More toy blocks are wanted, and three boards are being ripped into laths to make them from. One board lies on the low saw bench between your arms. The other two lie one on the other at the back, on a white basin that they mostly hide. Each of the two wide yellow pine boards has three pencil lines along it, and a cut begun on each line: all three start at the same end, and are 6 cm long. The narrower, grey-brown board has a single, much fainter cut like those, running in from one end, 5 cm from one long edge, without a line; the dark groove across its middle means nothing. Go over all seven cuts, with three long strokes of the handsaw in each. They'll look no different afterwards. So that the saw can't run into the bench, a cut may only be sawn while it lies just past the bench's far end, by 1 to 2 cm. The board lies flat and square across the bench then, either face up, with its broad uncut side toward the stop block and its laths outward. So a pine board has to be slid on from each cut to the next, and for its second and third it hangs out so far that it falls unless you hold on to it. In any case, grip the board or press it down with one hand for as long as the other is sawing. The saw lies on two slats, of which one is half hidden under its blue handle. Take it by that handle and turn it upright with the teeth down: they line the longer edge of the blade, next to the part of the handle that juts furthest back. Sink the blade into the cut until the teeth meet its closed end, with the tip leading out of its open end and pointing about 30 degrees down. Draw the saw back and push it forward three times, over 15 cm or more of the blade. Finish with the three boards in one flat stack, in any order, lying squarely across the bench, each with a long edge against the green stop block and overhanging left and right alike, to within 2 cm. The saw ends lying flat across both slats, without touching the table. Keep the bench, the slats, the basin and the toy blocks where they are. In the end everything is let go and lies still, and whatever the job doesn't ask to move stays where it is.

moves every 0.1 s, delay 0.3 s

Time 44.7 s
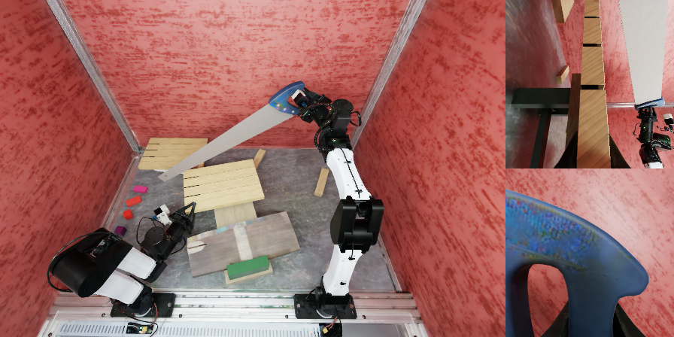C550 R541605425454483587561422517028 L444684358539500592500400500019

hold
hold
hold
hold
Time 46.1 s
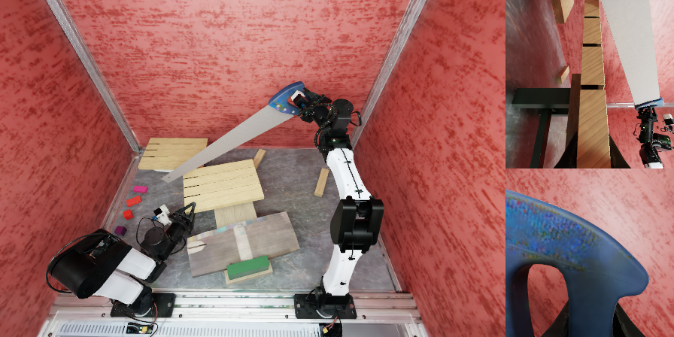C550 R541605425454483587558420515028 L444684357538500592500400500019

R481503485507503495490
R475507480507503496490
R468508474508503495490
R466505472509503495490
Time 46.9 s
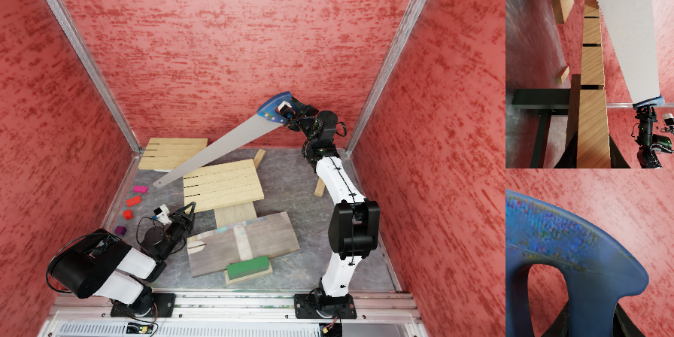C550 R530613421455482587559421515028 L444684358538500592500400500019

R472509476507502495490
R474512479505502494490
R480510487504502493490
R485504492504501495490
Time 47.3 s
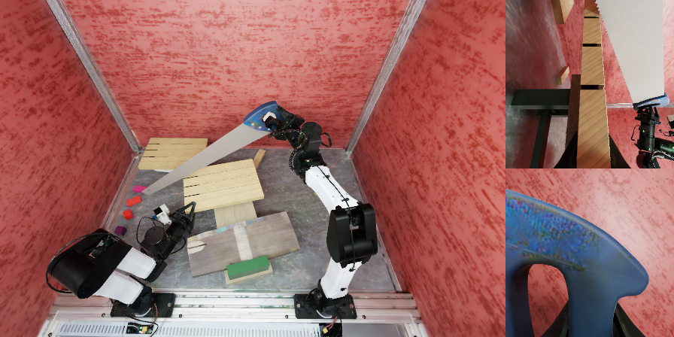C550 R518618415454481587559420514028 L444684358538500592500400500019

R490498496504500497490
R494499500502500498490
R496499501
R497499501
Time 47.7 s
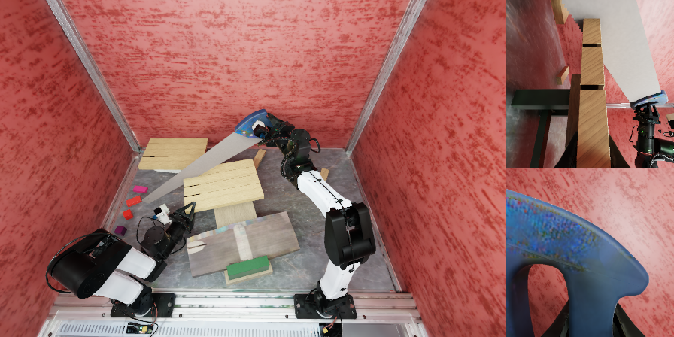C550 R511623413454484587555417514028 L444684358538500592500400500019

R497499500503500498490
R498498499503500498490
R497498499503500498490
R497498499503500498490
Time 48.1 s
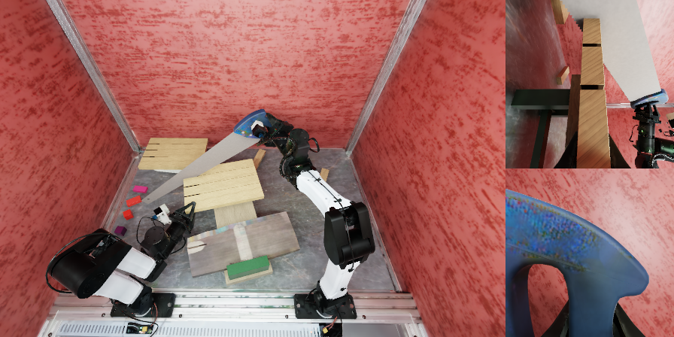C550 R511623413453484587555417514028 L444684358538500592500400500019

R498498499503500498490
R498498499
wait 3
R501501501
R502502501
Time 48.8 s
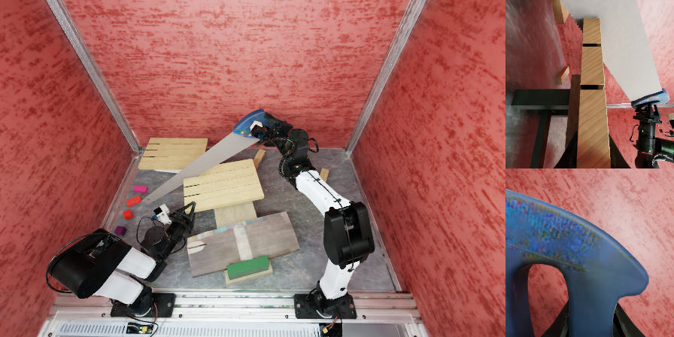C550 R510623412453483586554417513028 L444684358538500592500400500019

R502502501
R501502501
R501502501
R500503501
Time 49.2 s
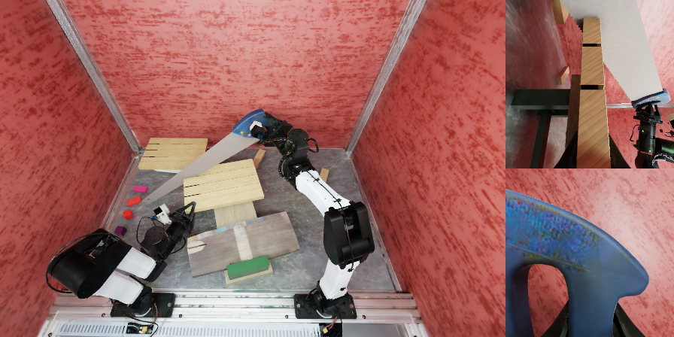C550 R509622412452482586554416512028 L444684358538500592500400500019

R508502505497498499490
R515501509494496497490
R541489516492495498490
R566480521490495498490
R585472523490497499490
R589470522490499500490
R572476516493501500490
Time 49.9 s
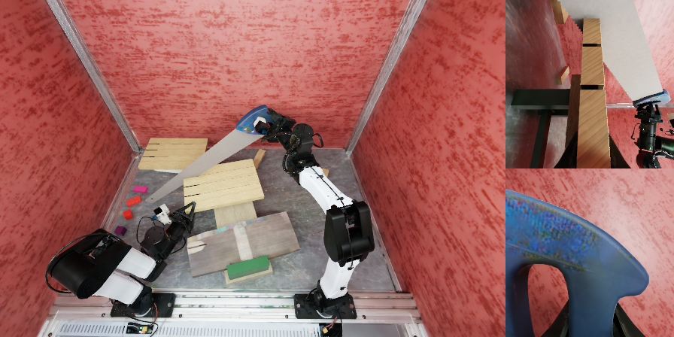C550 R515618415450482585553416514028 L444684358538500592500400500019

R556482512496503500490
R523496503499504500490
R500504497503506499490
R468518488504507499490
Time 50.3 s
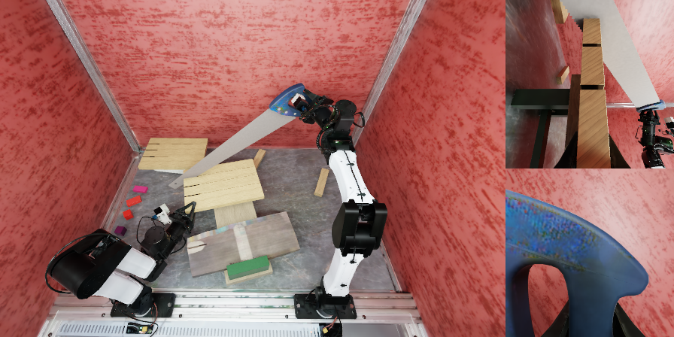C550 R543604422452484586554417514028 L444684358539500592500400500019

R446527480506509499490
R426528473507507498490
R420525470509505498490
R438520476507503497490
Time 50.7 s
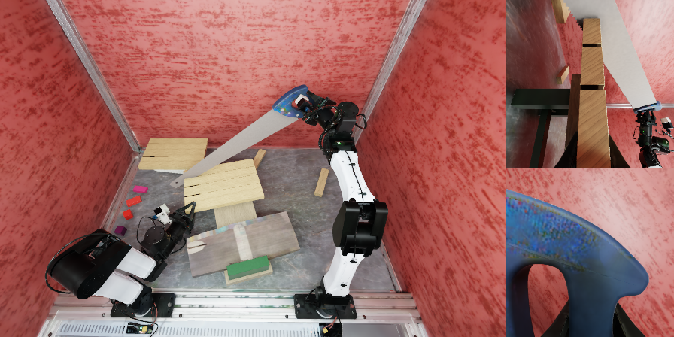C550 R541609423454485587556418515028 L444684358538500592500400501019

R456519482503501498490
R490508493499499498490
R514504502495497498490
R545491511492497499490
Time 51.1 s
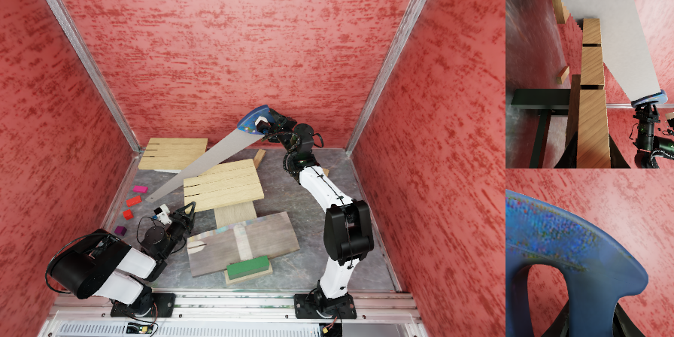C550 R511621415451483586553417513028 L444684358538500592500400501019

R569480518490496499490
R586469521491497499490
R590468521491498499490
R573474516493501500490
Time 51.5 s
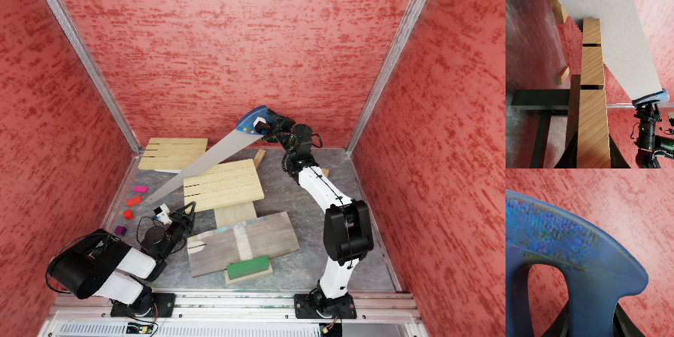C550 R515619416451483585553417514028 L444684358538500592500400500019

R557481511496503500490
R523497502499505499490
R499504497502506499490
R467519488504507499490
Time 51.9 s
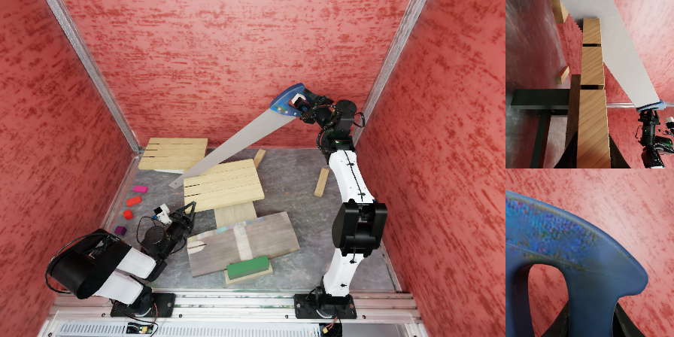C550 R543604422452483586554417514028 L444684358539500592500400500019

R445527481506509499490
R425529473507507498490
R420525471509505498490
R439520476507503497490
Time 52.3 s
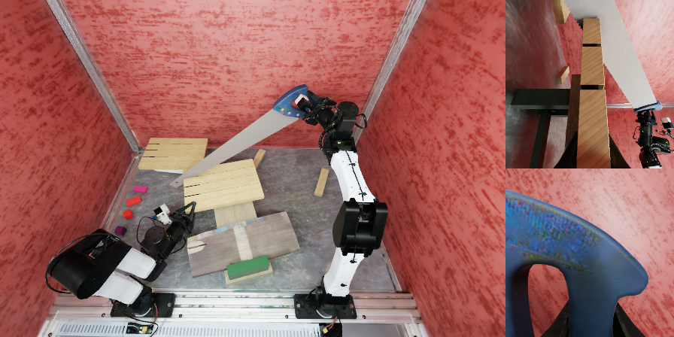C550 R541609423454485587556418515028 L444684358538500592500400500019

R457519482503501498490
R491507493499499497490
R514503502495497498490
R545491511492497498490
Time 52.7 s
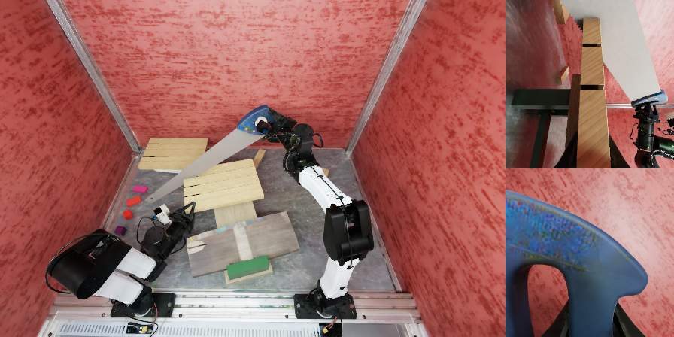C550 R511621415451483586554417514028 L444684358538500592500400500019

R568480517490496499490
R586469521491498499490
R590468521491498499490
R573475516493501500490
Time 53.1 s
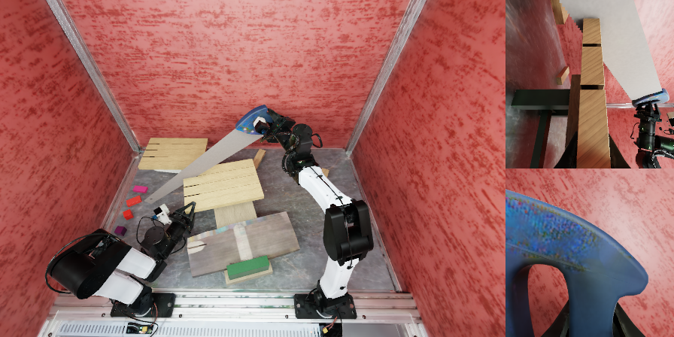C550 R515619416451483585553417514028 L444684358538500592500400500019

R557482512496503500490
R523497502499505499490
R499504497502506499490
R468518488504507499490
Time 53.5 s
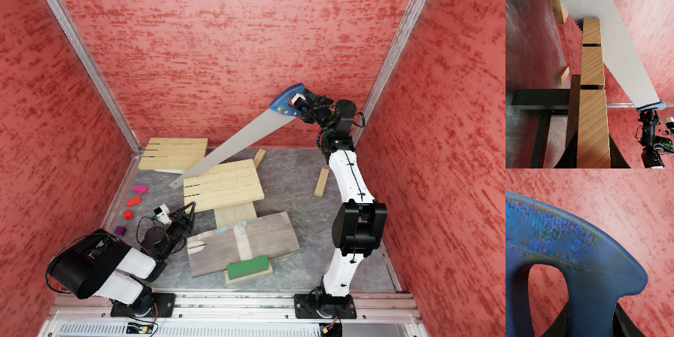C550 R543604422452483586554417514028 L444684358539500592500400500019

R446527480506509499490
R425529474507507498490
R420526471509505497490
R438520476506503497490
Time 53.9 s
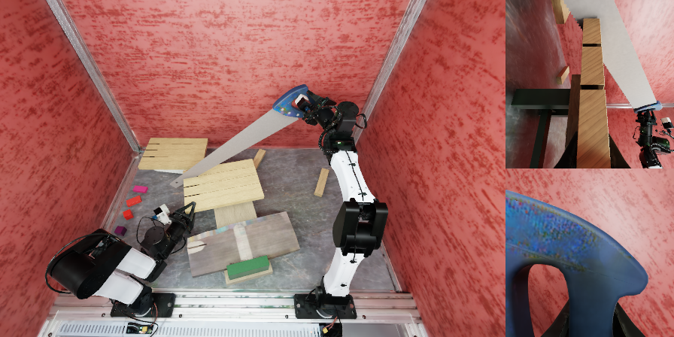C550 R541609423454485587556418515028 L444684358538500592500400500019

R457519482503501498490
R491508492499499498490
R515503501495497498490
R546490510492496499490
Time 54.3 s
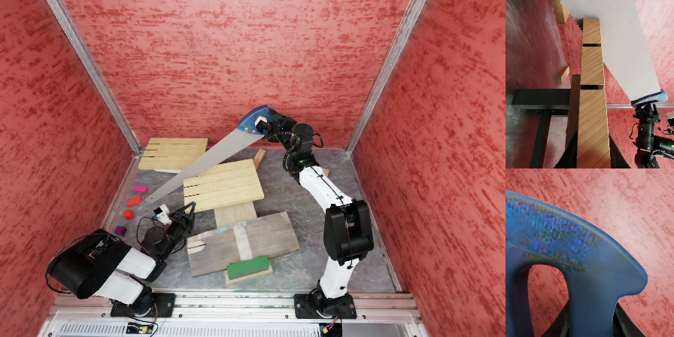C550 R511621415451483586554417514028 L444684358538500592500400500019

R571478516490495499490
R594466521490495501490
R604466523490495504490
R603480524490496507490
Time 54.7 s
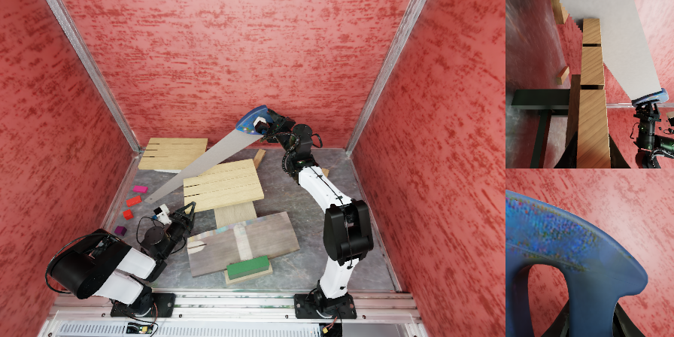C550 R515619416451483585554417514028 L444684358538500592500400500019

R601491524491498509490
R583502519492499510490
R567504514494500509490
R538501506497500508490
